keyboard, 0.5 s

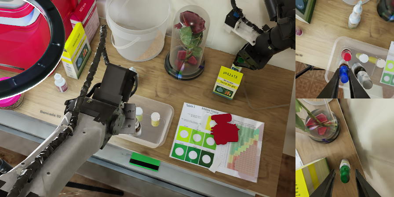R 248 709 491, -32 91 27, 64 0 77, 46. L -75 708 316, 1 91 42, 100 0 -3, 22. Camera 777, 0 89 46, 100 0 0

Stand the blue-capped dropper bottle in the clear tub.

R> d1 w1 x33 L> a1 f1 z15
